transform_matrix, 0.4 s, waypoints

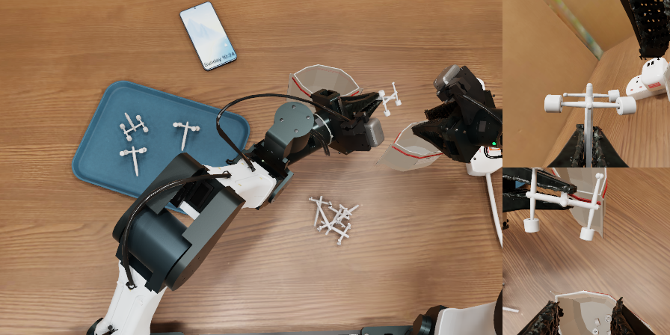R 349 -259 167, 42 54 -73, 72 -68 -9, 28. L 395 -175 164, 48 -87 -4, -67 -34 -66, 4. Camera 30 40 900, 32 -1 -95, -3 -100 0
right matrix: 0.550 0.723 0.419 0.349 0.487 -0.685 0.542 -0.259 0.678 -0.094 -0.729 0.167; gripper: 0.028
left matrix: -0.564 -0.670 0.483 0.395 -0.349 -0.337 -0.875 -0.175 0.748 -0.662 -0.043 0.164; gripper: 0.004

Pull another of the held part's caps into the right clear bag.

right matrix: 0.671 0.667 0.325 0.385 0.390 -0.690 0.610 -0.205 0.631 -0.282 -0.723 0.212
left matrix: -0.565 -0.669 0.483 0.395 -0.348 -0.337 -0.875 -0.175 0.748 -0.662 -0.043 0.165; gripper: 0.000
